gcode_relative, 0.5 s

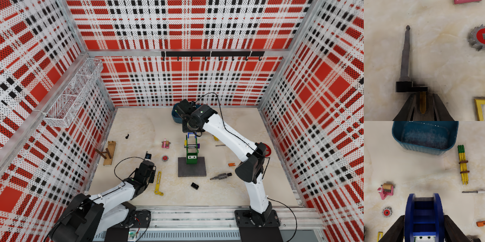R 380 -2 237, 52 3 -86, 4 -100 -1, 47. L 238 249 21, 67 8 -74, -9 -98 -18, 22. Camera -125 52 895, 64 0 -77, -1 -100 0

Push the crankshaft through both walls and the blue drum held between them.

T1 G91 G1 X0.0 Y0.0 Z0.0 A0.0 B0.0 C0.0 S33.9
T2 G91 G1 X-0.2 Y0.6 Z0.1 A0.0 B0.0 C0.0 S21.8
